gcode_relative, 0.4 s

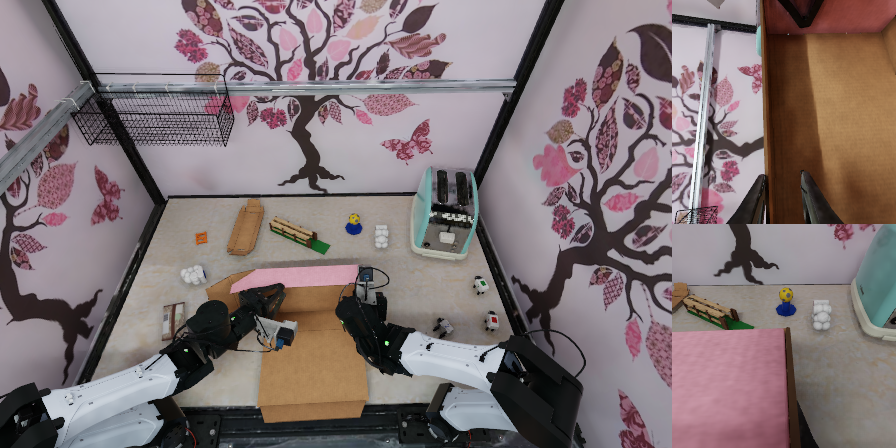R 285 -134 137, 93 -1 -37, 0 -100 1, 9. L 252 65 181, 73 -66 -18, -20 4 -98, 26. Camera -143 -54 879, 65 -2 -76, -3 -100 0

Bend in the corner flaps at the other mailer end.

T1 G91 G1 X0.0 Y-0.2 Z-0.3 A0.2 B-0.1 C-0.2 S0.0
T2 G91 G1 X-29.4 Y28.9 Z-3.6 A-2.5 B6.6 C3.4 S26.0
